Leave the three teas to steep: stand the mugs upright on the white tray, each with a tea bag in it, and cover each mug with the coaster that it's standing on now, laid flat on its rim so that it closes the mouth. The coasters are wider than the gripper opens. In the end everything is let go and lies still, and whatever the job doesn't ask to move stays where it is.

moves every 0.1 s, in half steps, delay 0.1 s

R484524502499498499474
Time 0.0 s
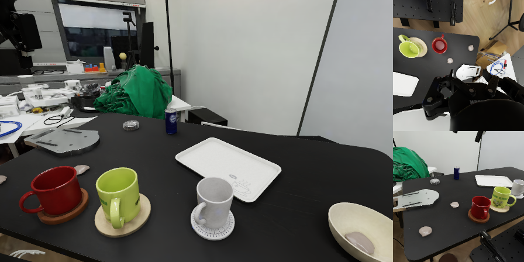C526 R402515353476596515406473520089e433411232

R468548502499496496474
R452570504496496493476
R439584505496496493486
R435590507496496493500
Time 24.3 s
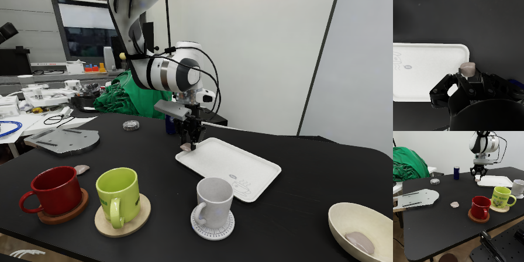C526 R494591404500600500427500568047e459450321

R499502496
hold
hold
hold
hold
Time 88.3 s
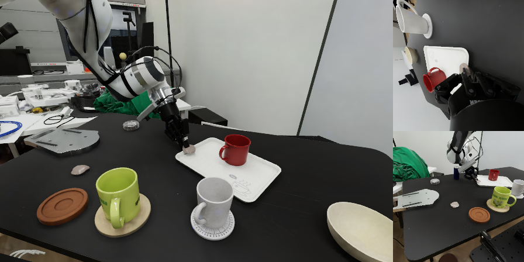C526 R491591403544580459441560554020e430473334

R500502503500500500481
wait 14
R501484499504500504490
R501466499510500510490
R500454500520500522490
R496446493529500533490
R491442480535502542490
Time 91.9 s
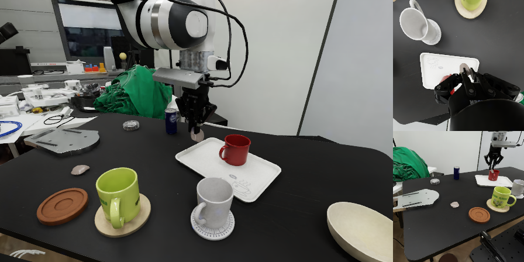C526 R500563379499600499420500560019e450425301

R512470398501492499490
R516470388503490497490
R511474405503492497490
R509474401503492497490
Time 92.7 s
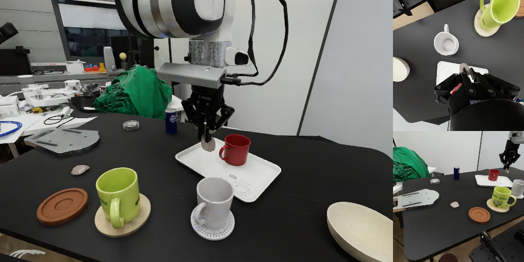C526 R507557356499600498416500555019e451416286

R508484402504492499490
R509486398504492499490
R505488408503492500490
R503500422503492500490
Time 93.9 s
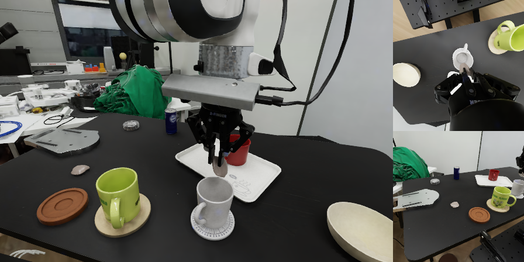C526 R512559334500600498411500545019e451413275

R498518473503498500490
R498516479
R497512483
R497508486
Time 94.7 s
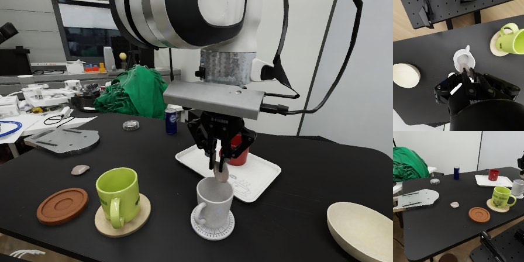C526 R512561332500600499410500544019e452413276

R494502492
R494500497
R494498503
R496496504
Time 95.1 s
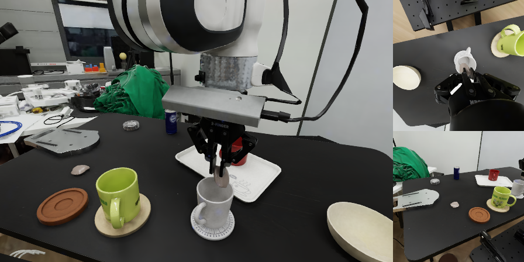C526 R512562330500600499410500544019e452413276

R496496504
R499496501
R500496500
R500496500
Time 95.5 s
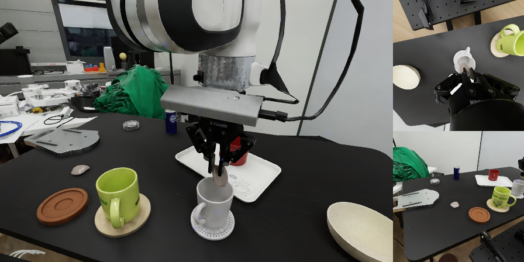C526 R512561330500600500410500544018e452413276

hold
hold
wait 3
R499522496
R497542494
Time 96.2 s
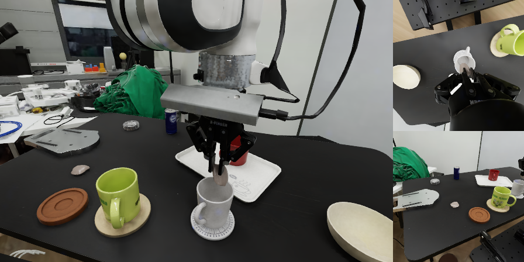C526 R512561330500600500410500544018e452413276

R499564496
R503578497
R506574500
R510570501
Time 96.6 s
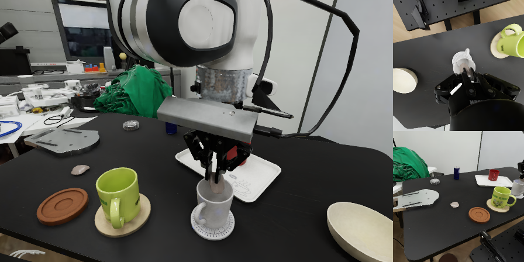C526 R510568329499600501410499545018e453415280

R511560503
R514552505
R516540507
R516536510
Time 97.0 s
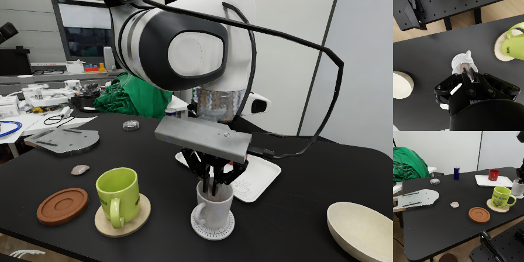C526 R509574328499600500410499544018e455417285

R516534510
R513534510
R513536510
R513538510
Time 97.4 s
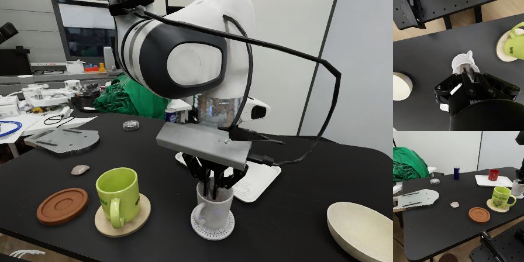C526 R510576328500600500410500544018e457419288

R511536508
R511530508
R511526508
R510522507
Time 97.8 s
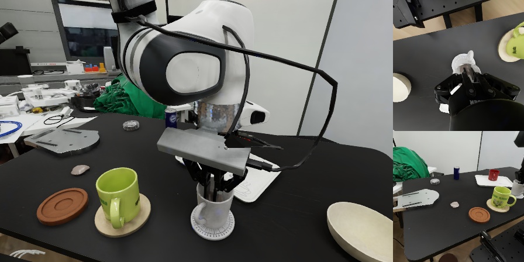C526 R510578329500600500410500544018e458420290

R510520507
R510518507
R510516507
R509512505
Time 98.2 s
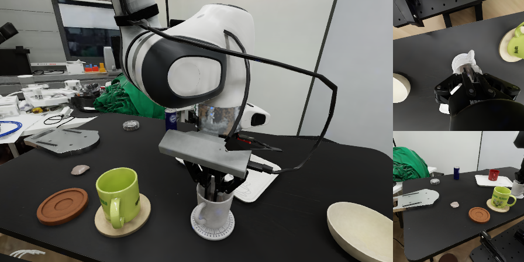C526 R511580329500600500410500544018e459421290

R504508504
hold
hold
R497496500
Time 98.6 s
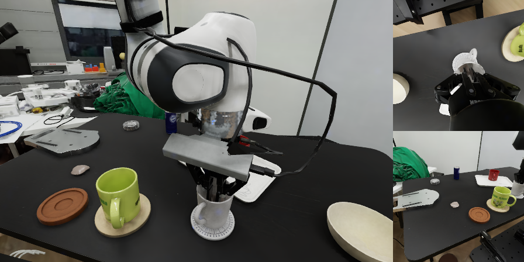C526 R512581330500600500410500544018e460422292

R499494499
R499494499
R499494499
R499494499
R499494499
R499494499
R499494499
R497496497
R497496497
R497498497
R497498497
R497498497
R497500497
R497500497
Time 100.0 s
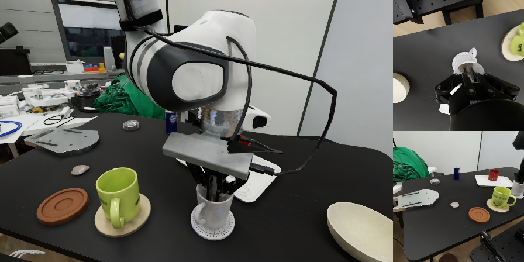C526 R512581330500600500410500544018e460422292

hold
hold
R499500499500500500514
R500500500500500500511
R500500500500500500511
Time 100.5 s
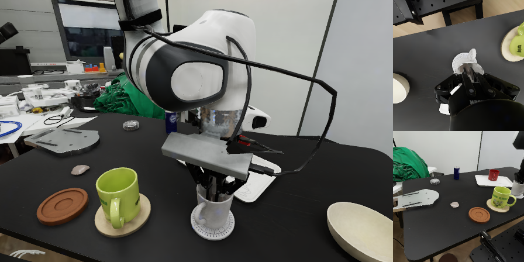C526 R511581329500600500410500544022e460422292

hold
hold
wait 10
R500480500500486497500
R500458500499472496500
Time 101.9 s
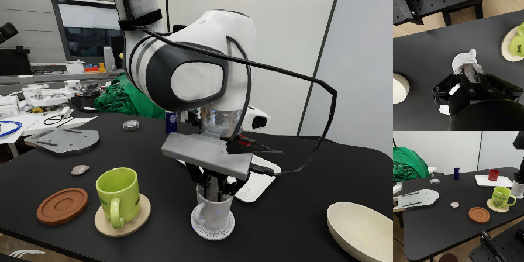C526 R511581329500600500410500544029e460421291

R500438500498460493500
R496422499497452492500
R479428496498450493505
R465438494497448494505
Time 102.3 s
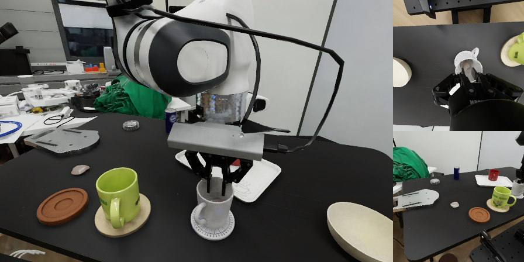C526 R513573330504600500404504526029e456418287

R446464490497448494500
R435484490497448494500
R447512491497462494500
R466528495500476494500
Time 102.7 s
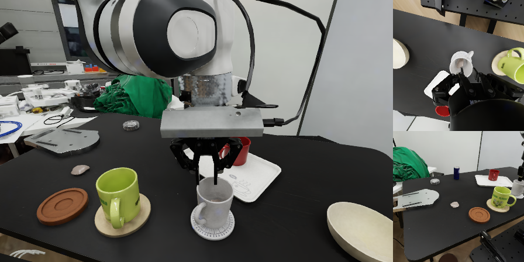C526 R506568329507600499400507502034e452414279

R486538497501488496500
R499532501500492497500
R504534504
R509534505
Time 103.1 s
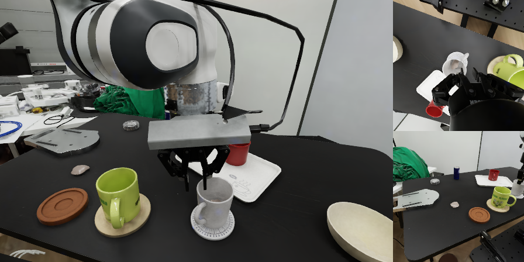C526 R501571328508600500400508494034e451414280

R511534508
R513534507
R514534508
R513532510
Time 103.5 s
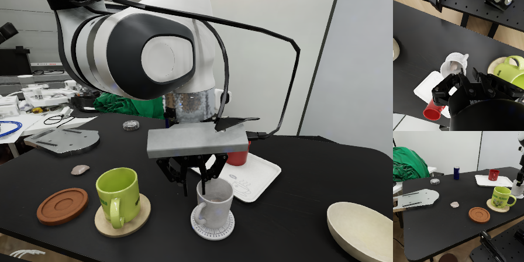C526 R501575328508600500400508494034e453416284

R514532511
R513526512
R514520514
R514516514
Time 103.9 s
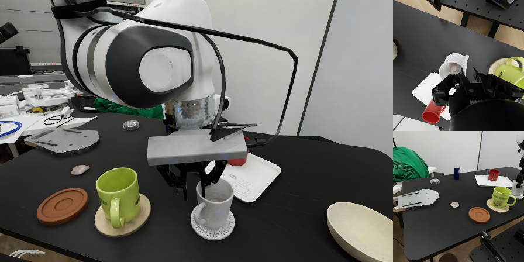C526 R501577327508600500401508494034e454417285

R514514514
R513512512
R513512512
R510512510
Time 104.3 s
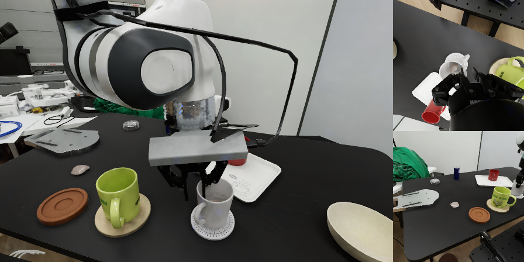C526 R502577328508600500401508494034e455418287

R507510507
R504506504
hold
hold
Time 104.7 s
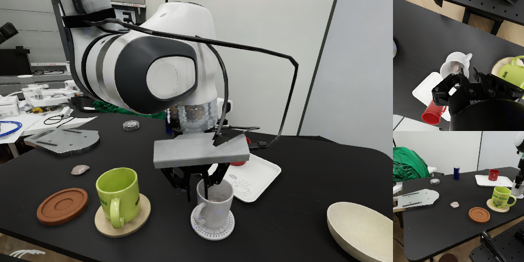C526 R503579329509600500401508493034e456419288

hold
R499496499
R497496497
R497496497
R497496497
R497496497
R497496497
R497496497
R497496497
R497496497
R497496497
R497498497
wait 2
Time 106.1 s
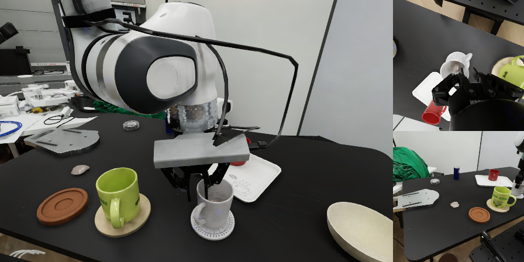C526 R503579329509600500401508493034e456419288

hold
hold
hold
R501500501500500500467
R501500501500500500467
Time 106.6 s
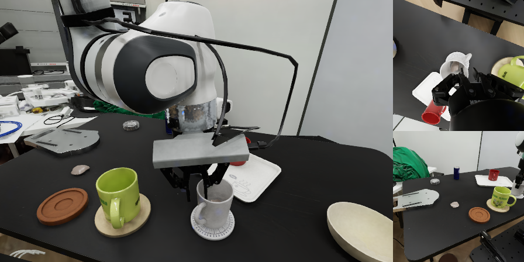C526 R502578329508600500401508493032e456419288

R501500501500500500469
R501500501500500500479
R501500501500500500489
R500502500500500500493
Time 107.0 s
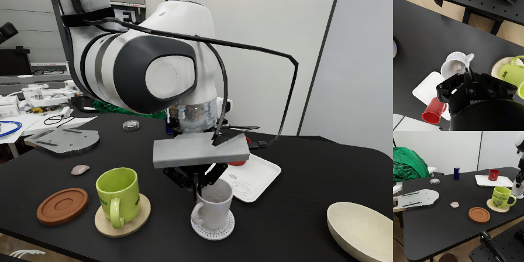C526 R503578329509600500401509493008e456419288

R501500501500500500493
R501500501500500500493
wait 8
R501478501500502500493
R501456501500506500493
R506448508500520500493
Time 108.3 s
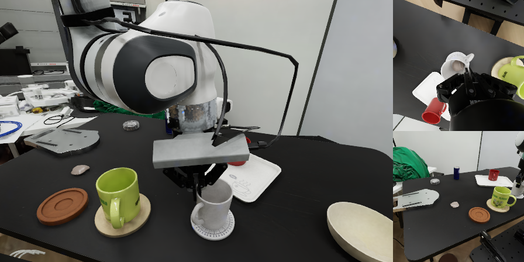C526 R503578329509600500401509494008e455418287

R507444518500534500493
R515450539500546500493
R527458556500550500493
R541468570497548500493
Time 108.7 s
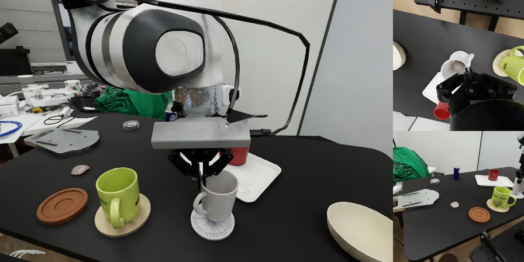C526 R505572331509600500401508509008e452416284

R551476577497546500493
R554486574496540499493
R558496578496538499493
R560504579496536499493
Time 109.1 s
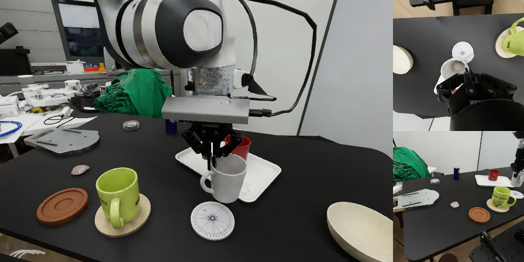C526 R512566341508600500405507530008e452417286

R564508584493536499493
R564512586493540499493
R564516589493542499493
R555518578494538497493
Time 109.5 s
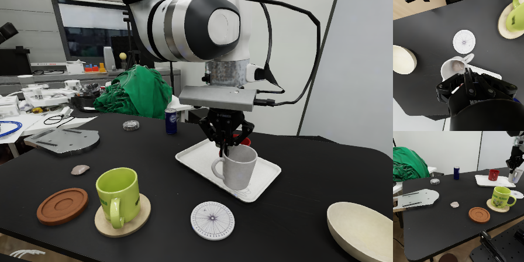C526 R520565352507600498411507546008e454421293

R554526577494542497493
R551532571493544499493
R539530554493536499493
R536536546493538499493
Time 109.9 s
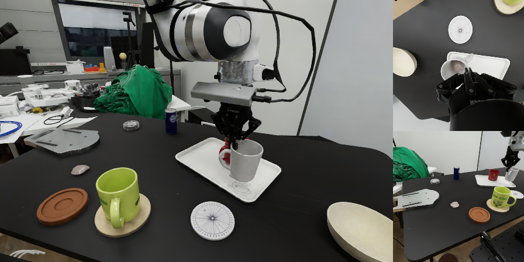C526 R527567363506600497423506563008e457428302

R530540538493540499493
R525536529494536497493
R520538522494534497493
R514538514494530497493
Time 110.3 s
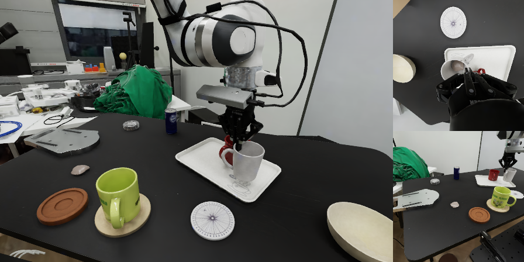C526 R530570367505600496433506574008e458433307

R509536508493528499493
R507532507493524499493
R506530506493518499493
R506528503494512497493
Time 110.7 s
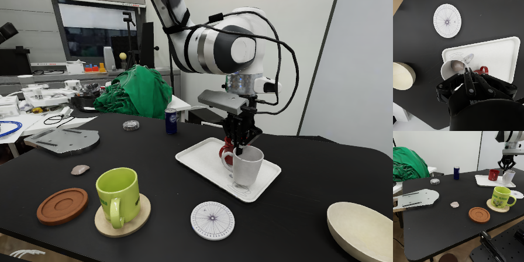C526 R532574369504600496441506581008e459436310

R504528501494508497493
R503526500494506497493
R504522501494506497493
R503516503494504497493
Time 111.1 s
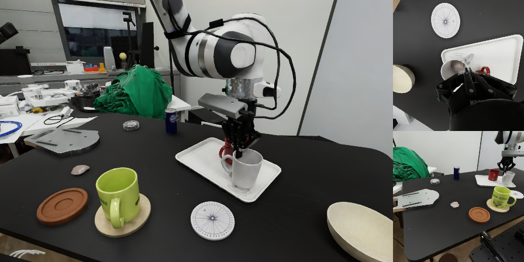C526 R532577369503600495443506582008e460438312

R503512503496504496493
R503510503496504496493
R503510503496504496493
R503510503496504496493
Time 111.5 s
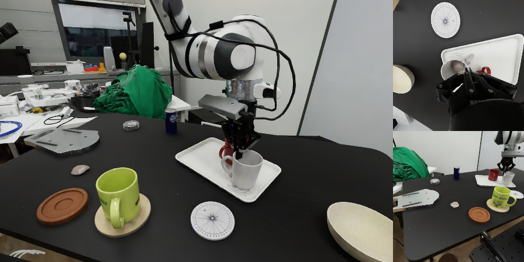C526 R532577369503600495443506582008e460438312

R501510501496504496493
R503508500
R503504500
R504500499
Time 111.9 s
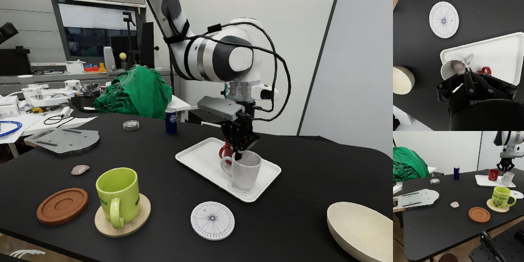C526 R532579369504600493445508583008e459439313

R503500497
R503500494
R501498496
hold
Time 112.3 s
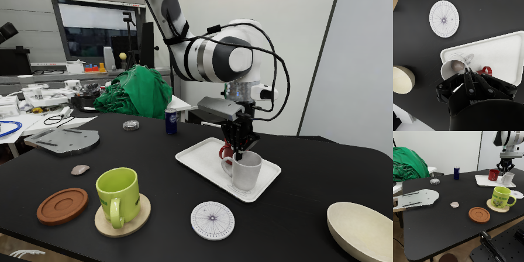C526 R532579369505600493445509583008e459440314

hold
hold
hold
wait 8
R497498500500500503523
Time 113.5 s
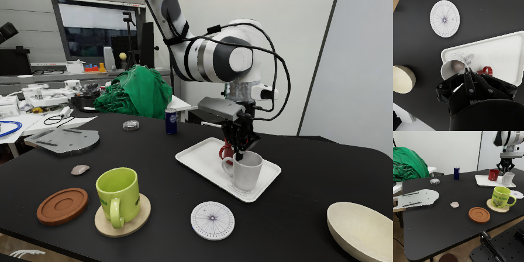C526 R532579369506600492445509583007e459440314

R497498500500500503523
R497498500501500501522
R497500500500500500513
R496504499
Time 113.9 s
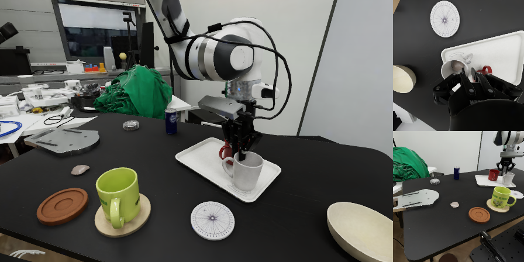C526 R533578369505600493445509583029e459440314

R494508497
R494508497
R497506497
R500506497
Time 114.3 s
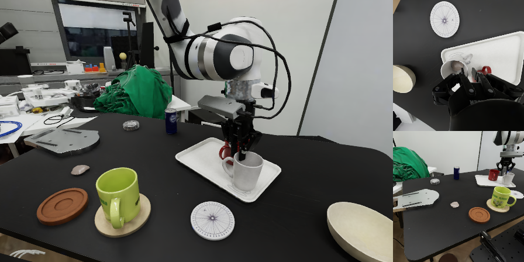C526 R532578369505600493445509583031e459439314

R501504499
R501504499
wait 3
R503502503
R503502503
R503502503
R503502503
hold
hold
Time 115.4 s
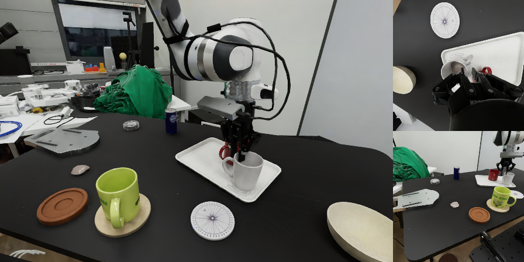C526 R532578369505600492445509583031e459439314

hold
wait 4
R501470501
R501442501
R473430502500490503532
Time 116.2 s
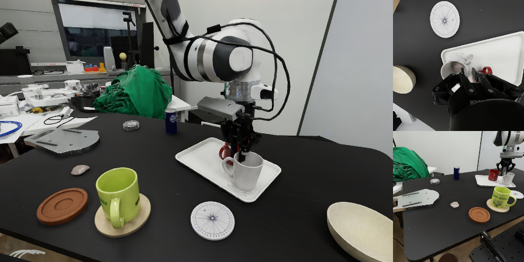C526 R532578369506600492445509583031e459439313

R442426500501480504532
R426436493500478506529
R402458486499478507520
R392476482499478507511
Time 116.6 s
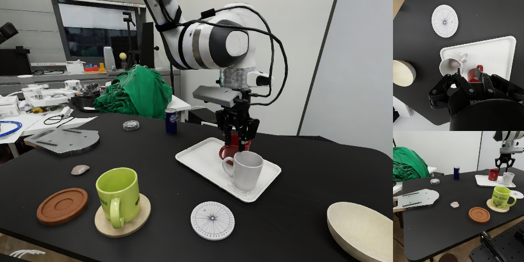C526 R528571372507600494440509579056e456434310

R388486481499480507500
R411490483500484506500
R411492486501484504500
R411492486503486503500
